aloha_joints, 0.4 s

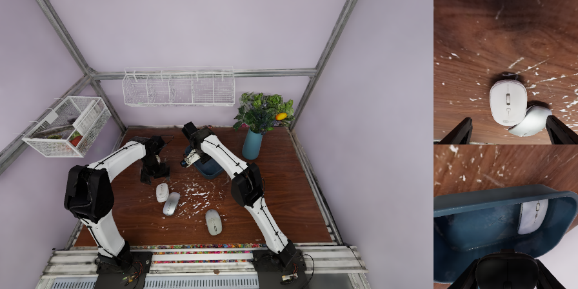R joints 39 141 140 -72 12 -91, 443 10 112, 36 1 -93, 74 61 29, 56. L joints -13 110 85 -72 3 -26, 319 221 71, -15 -2 -99, 22 -98 -1, 82. Camera -46 -59 798, 63 0 -78, -1 -100 0
[-0.228, 1.921, 1.488, -1.259, 0.044, -0.453, 0.93, 0.678, 2.453, 2.448, -1.262, 0.204, -1.587, 0.63]

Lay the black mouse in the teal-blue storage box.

[-0.227, 1.921, 1.485, -1.255, 0.046, -0.453, 0.94, 0.679, 2.441, 2.428, -1.256, 0.206, -1.584, 0.40]
